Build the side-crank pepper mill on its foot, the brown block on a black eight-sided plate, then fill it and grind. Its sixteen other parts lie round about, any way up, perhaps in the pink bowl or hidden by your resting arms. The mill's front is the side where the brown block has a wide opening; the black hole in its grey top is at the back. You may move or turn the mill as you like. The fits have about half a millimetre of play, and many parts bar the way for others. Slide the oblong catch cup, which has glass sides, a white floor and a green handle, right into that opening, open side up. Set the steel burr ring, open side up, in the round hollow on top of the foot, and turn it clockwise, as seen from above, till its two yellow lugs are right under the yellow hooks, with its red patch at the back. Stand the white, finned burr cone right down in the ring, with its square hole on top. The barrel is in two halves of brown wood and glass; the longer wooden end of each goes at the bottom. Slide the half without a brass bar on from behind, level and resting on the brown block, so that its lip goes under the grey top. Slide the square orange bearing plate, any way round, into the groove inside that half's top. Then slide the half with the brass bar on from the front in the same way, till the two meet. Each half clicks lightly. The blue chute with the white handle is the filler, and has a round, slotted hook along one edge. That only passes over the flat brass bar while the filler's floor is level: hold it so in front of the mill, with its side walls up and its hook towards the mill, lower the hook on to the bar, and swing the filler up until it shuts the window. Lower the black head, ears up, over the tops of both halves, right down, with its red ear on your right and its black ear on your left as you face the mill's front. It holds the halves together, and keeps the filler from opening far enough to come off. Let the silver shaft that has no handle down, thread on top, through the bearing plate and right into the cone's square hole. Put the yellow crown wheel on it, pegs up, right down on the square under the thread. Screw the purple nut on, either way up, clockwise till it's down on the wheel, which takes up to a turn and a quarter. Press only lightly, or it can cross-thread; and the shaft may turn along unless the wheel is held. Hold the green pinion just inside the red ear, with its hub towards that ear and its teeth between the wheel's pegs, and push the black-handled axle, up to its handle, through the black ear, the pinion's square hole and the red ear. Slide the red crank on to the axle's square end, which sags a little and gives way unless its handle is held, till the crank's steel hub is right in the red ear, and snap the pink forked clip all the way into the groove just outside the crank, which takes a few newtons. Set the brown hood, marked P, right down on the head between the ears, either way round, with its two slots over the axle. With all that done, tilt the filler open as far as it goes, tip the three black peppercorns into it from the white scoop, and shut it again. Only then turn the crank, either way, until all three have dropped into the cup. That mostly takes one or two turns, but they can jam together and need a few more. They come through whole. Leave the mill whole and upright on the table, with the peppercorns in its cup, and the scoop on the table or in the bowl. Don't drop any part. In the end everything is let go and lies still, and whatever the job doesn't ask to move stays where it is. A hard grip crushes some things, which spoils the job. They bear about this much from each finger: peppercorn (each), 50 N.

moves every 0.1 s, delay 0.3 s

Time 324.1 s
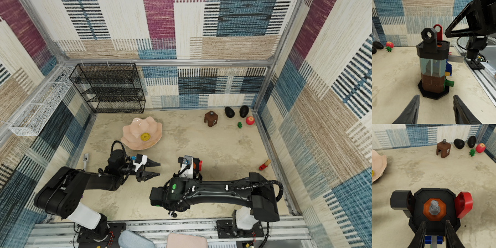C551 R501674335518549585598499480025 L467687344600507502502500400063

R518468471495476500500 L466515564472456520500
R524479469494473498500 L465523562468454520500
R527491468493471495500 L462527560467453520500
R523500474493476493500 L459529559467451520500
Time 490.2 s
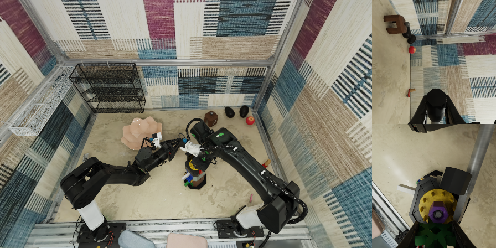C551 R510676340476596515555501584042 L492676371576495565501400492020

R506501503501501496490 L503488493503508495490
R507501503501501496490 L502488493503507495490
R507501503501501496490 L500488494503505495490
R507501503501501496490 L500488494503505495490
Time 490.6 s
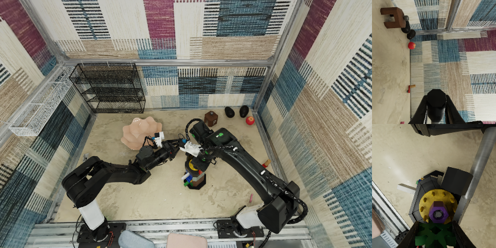C551 R510675339476596515554501584042 L494676371580496560501400492020

R507501503501501496490 L500488494503505495490
R506501502501501497490 L500488494503505496490
R505501502501501497490 L500489494503504496490
R505501502501501497490 L500489495503503496490
R505501502501501497490 L500489495503502496490
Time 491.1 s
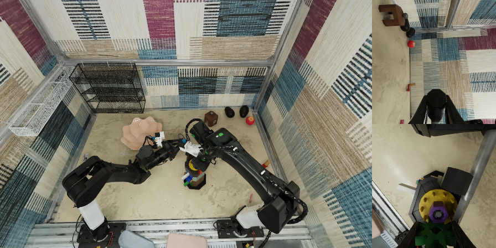C551 R510675339476596515554501584042 L494676371581495559500400492020

R505501501 L500489496503501496490
R505502501 L500490497502501496490
R505502501 L501490498502501497490
R505502501 L501490499502500497490
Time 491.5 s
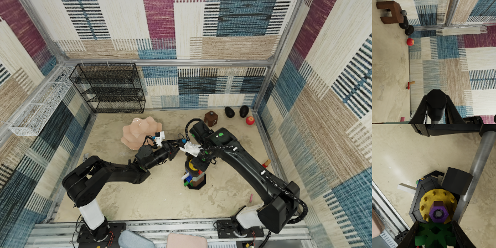C551 R510675339476596515554500584042 L494676370582495557500400491020

R504502501 L501490499501500497490
R504502501 L501491499501500497490
R505503501 L501492499
R505503501 L501492499
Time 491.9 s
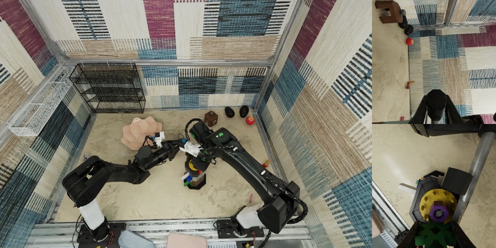C551 R510675339476596515553500585042 L494675370582494556499400491020

R505504501 L501493499
R504504501 L501493500
R505504501 L500493500
R505504501 L498493502
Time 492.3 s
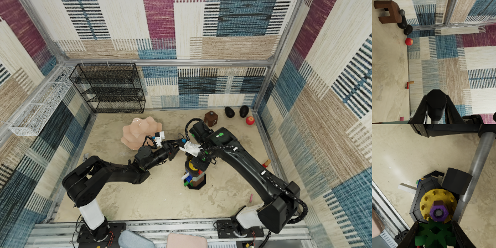C551 R510675339476596515553500585042 L494675370582493556499400491020

R505505501 L497494504
R505505501 L497494504
R505505501 L497494504
R505505500 L497494504
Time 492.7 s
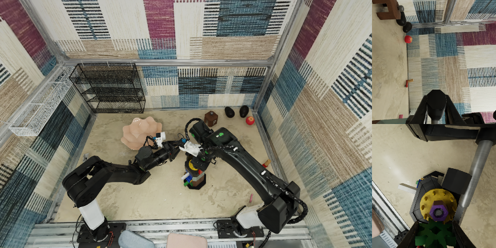C551 R510674340476596516553500585042 L495675369583493555498400491020

R505505500 L497494504
R503504500500500498490 L498496504501500499490
R501502499500500499490 L498498504501501500490
R500501499 L495498509
R500501498499500500490 L492499513
R502503498 L488500518
R504506495497501498490 L485503522
R508509492495501496490 L479505527
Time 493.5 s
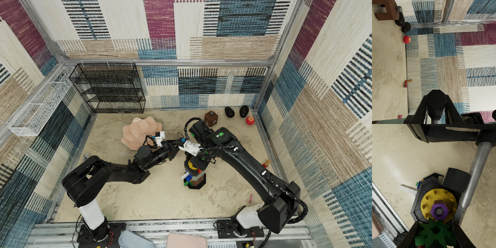C551 R508673340474595518552499585042 L494674370584492554496401490020

R513512488493502494490 L474508532497499502490
R519517482490504491490 L472513534496498503490
R525520478488506488490 L471516536495497504490
R530521476486511486490 L469519534493498505490
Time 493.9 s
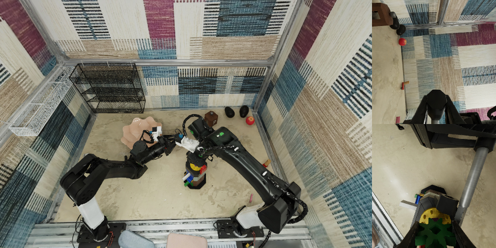C551 R503669345466591525551496586042 L490670375585488552494401487020

R531520475486516485490 L469520532491499506490
R536521473484520483490 L471523528488500506490
R540522471483522482490 L473525526485499506490
R535519470483521484490 L482527522486497506490
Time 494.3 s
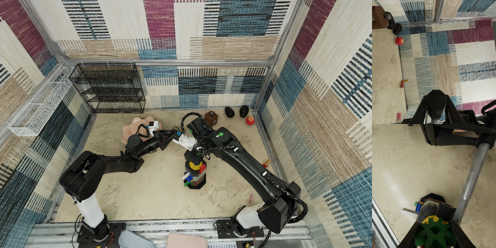C551 R499667347461588528552495586042 L485667379589486544492401485020

R527514471485520488490 L488536520486493508490
R518508472487517492490 L490540521486490509490
R514503474489515495490 L488539525487487509490
R513501476490510496490 L488539527488486509490
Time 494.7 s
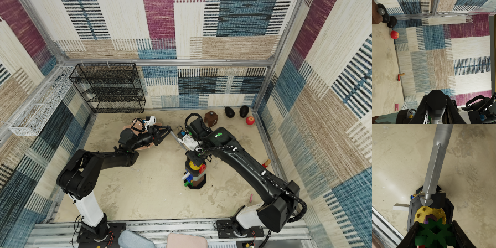C551 R507671346477593530567493574042 L480663380593485535489401488020

R511501477491506497490 L487539528488485509490
R510502477491503497490 L488538527488485509490
R509502477491502497490 L490537525488486508490
R509502477491501497490 L492534522489488508490
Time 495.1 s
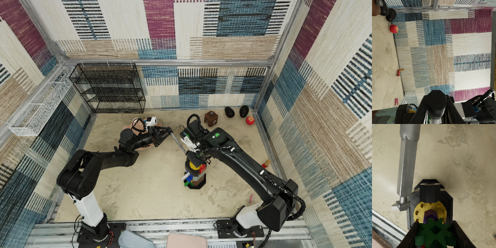C551 R508672345483594530576493564042 L481664379594486532489401489020

R509502479492500497490 L494530517489491506490
R508502482493500497490 L496527512490493505490
R507501486494499498490 L498523508491496504490
R505500490496499499490 L499518504493498503490
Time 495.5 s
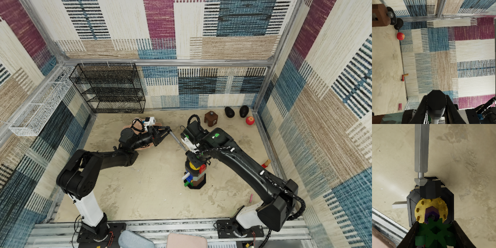C551 R509672343485595528578494562042 L478667383591490540494401491020

R503499494 L500512501495500502490
R502499497 L501506499
L501502498
L501500498
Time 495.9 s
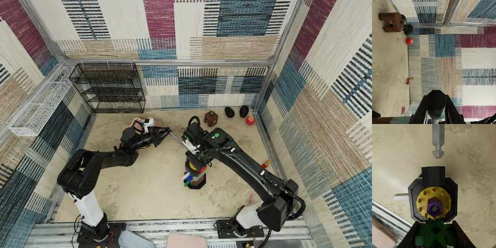C551 R511672340487596523578495563042 L478672385590496544497400496020

L501499498
L501499498
L501499498
L500499498
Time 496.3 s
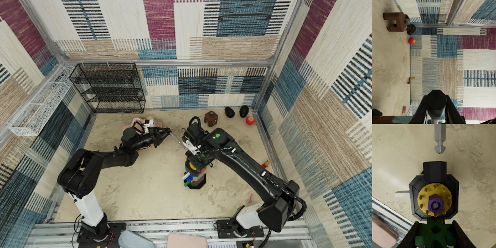C551 R511672339487597523578496563042 L478673385589498545498400498020

L500498499
L500498499
L500497500
L500497500
R500502502 L501498497
R501505502 L502498495
R501508502500497500490 L501499493502499499490
R502512501499496500490 L500499492502499498490
R502515500498496500490 L500496493503498498490
R501514500498496500490 L501493494504498498490
R500510500499497500490 L501491496503498498490
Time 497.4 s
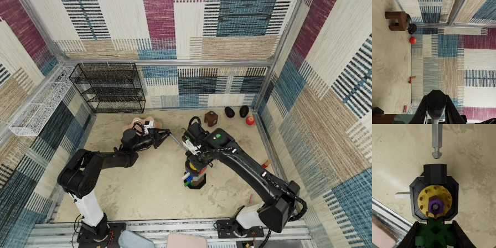C551 R511672340486596524577496564042 L477675384590498544498400499020

R500507500 L501491498503499498490
R500505499 L501490499503499498490
R501506499 L501490499
R501506498 L501492499
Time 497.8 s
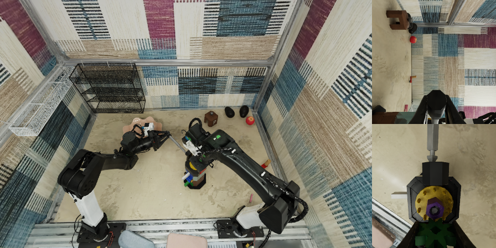C551 R511675340485596522575496566042 L477676383589497545498400498020

R502506498 L501493499
R502505498 L501494499
R501502499 L501495499
L500495499
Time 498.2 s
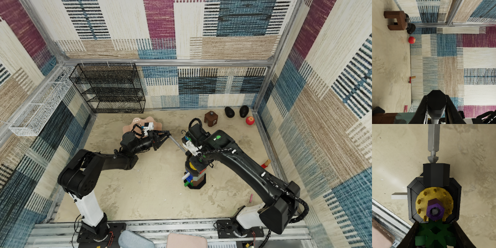C551 R511675340485596522575496567042 L477675383589496545497400496020

L500496499
L500496499
L500496499
L500496499
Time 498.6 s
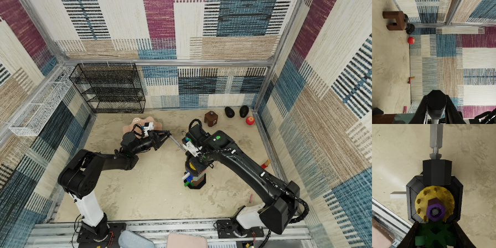C551 R511676339485596522574497567042 L477675383589495545497400496020

L500498500
hold
hold
hold
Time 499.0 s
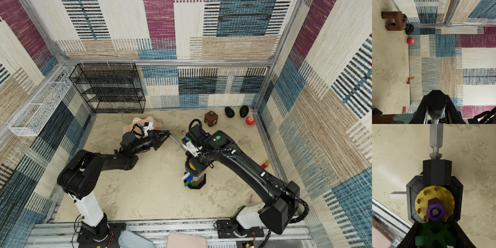C551 R511676339485596522574497567042 L477674382589495546496400495020

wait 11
L500500500500499501490
hold
hold
hold
hold
hold
hold
hold
hold
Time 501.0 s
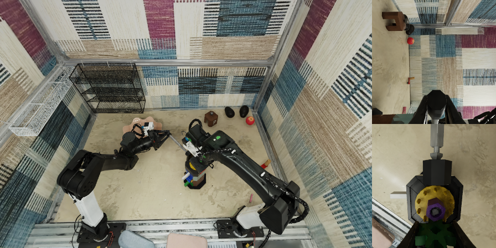C551 R511676339485596522574497567042 L477674382589495546497400496020

hold
hold
hold
L501501498
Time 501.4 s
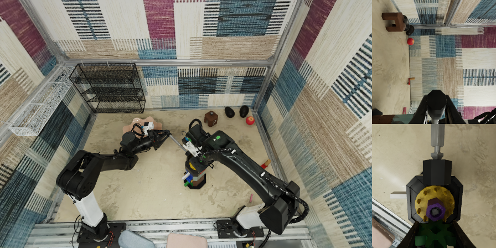C551 R511676339485596522574497567042 L477674382588495546497400495020

L502501497
L503501495
L503501494501499500490
L501502496
L500501498
hold
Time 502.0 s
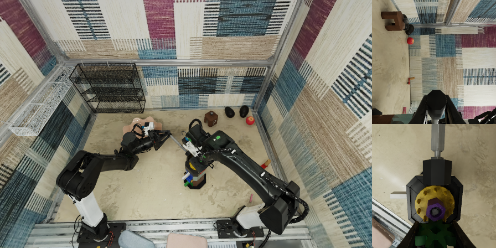C551 R511676339485596522574497567042 L478674381589495546497400495020

hold
hold
hold
L500500498
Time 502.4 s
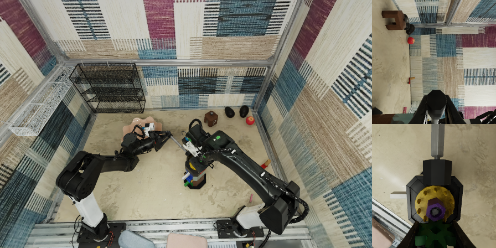C551 R511676339485596522574497567042 L479674381588496547497400495020

L501500497
L503500495
L505501494500500499490
L505501494
L504501495
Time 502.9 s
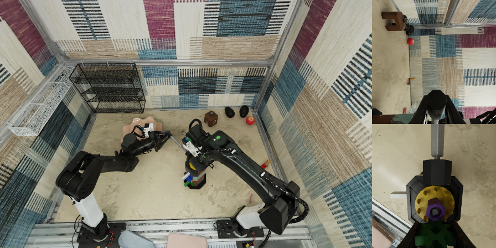C551 R511676339485596522574497567042 L479674381588495547497400495020

L502501497
L501501498
L501501499
L501501499
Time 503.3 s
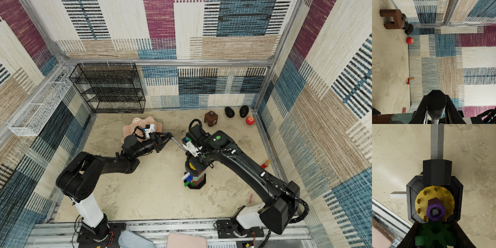C551 R511676339485596522574497567042 L480674379588494547497400494020

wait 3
L502501497
L504501495
L507502493
L508502492
L508501492
L507501493
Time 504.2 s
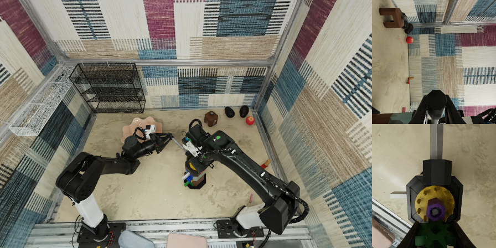C551 R511676339485596522574497567042 L481674378588494547496400494020

L507501494
L506501495500500501490
L503501497
hold
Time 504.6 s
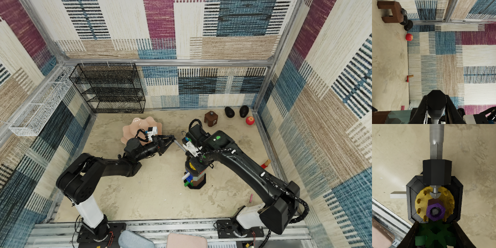C551 R511676339485596522574497567042 L484674375588494547496400495020

hold
hold
hold
L501501499
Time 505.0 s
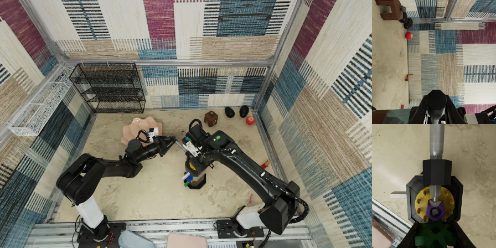C551 R511676339485596522574497567042 L485674373588494546496400495020

L503501498
L505501495
L507501494
L507501493
L507501493
